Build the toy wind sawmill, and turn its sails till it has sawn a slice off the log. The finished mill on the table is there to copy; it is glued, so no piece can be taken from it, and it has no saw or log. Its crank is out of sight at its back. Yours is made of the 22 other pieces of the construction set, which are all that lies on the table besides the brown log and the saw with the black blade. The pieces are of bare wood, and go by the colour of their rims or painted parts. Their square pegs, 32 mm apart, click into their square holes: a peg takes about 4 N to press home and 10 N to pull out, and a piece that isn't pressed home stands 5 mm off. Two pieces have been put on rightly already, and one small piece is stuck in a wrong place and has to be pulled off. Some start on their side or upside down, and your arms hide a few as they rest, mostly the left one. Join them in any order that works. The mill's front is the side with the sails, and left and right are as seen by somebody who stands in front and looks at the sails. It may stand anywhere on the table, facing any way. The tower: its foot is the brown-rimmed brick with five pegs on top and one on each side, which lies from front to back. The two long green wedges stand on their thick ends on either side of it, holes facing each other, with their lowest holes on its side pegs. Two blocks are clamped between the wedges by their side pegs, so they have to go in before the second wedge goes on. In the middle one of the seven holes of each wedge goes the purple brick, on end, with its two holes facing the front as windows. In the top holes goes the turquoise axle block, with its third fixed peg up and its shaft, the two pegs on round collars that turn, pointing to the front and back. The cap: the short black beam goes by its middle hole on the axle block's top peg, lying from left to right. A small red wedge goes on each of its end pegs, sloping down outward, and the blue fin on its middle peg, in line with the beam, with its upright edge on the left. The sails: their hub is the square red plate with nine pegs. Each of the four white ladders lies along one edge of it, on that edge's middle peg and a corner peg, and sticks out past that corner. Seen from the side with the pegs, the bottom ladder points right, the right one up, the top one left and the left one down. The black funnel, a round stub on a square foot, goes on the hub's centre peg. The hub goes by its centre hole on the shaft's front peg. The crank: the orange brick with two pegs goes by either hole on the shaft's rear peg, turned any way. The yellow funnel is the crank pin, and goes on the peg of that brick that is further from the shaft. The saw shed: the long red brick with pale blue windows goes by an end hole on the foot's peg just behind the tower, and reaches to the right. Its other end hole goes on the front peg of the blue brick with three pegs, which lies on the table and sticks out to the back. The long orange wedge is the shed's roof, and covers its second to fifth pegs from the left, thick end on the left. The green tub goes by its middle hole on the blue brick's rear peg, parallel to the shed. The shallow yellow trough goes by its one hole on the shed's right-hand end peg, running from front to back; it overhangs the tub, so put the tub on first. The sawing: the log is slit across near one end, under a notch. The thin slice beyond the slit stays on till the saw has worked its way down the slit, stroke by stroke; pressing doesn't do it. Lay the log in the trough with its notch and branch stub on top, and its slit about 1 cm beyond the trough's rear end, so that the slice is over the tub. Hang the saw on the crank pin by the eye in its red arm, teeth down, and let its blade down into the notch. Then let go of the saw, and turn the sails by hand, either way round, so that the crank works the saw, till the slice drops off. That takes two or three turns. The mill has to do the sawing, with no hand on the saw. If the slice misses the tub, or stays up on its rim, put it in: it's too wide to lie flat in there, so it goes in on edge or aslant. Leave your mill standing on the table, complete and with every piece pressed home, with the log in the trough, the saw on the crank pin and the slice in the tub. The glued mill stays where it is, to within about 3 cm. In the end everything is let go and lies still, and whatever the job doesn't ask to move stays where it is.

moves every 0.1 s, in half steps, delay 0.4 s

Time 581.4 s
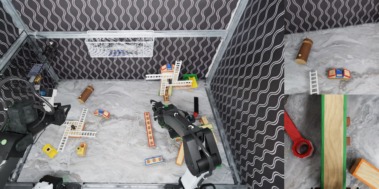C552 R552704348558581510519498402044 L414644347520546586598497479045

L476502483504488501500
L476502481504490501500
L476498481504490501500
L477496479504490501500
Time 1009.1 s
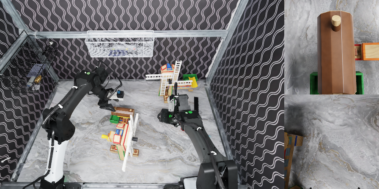C552 R524688360461580547590544499046 L460688377551586493483502402066

R565536503474550483500
R566534501474550481500
R567534497474550481500
R569532496475550479500
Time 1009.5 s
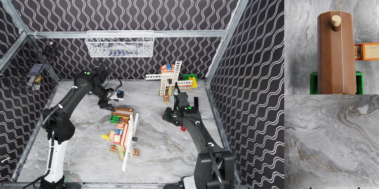C552 R531694362476588542589537473046 L460688377551586493483502402066

R572532494477550477500
R573530491476550475500
R573528489478550473500
R572526486478548473500
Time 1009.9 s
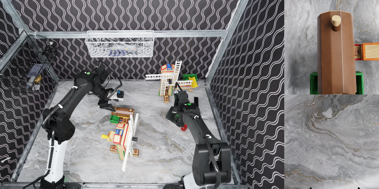C552 R539699363489593535584528453046 L460688377551586493483502402066

R556518486483536479500
R549518486487532480500
R545516487489528480500
R540516488488524482500
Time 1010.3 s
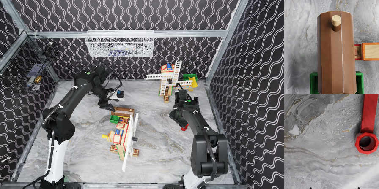C552 R549704364507597525571513431046 L460688377551586493483502402066

R536520491490518485500
R528520495490512489500
R522518496494508490500
R519520497494506492500
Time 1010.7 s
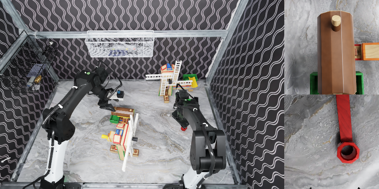C552 R555707363517597519561505421046 L460688377551586493483502402066

R518522496496504493500
R518528494494504492500
R517526492494502492500
R515522490491502494500
